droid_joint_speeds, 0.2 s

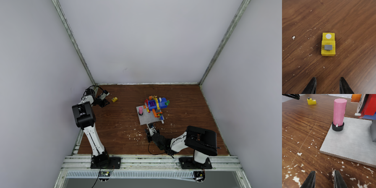R joints 69 101 25 49 34 19, 222 14 54, 78 48 -40, 50 -86 -5, 31. L joints 22 127 93 -36 38 57, 493 385 50, 47 -48 -74, -70 -72 2, 38. Camera -130 49 910, 64 2 -77, 0 -100 -2

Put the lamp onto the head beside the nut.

[0.00, 0.00, 0.00, 0.00, 0.00, 0.00, 0.67, -0.03, 0.04, 0.01, 0.03, -0.02, -0.02, 0.60]
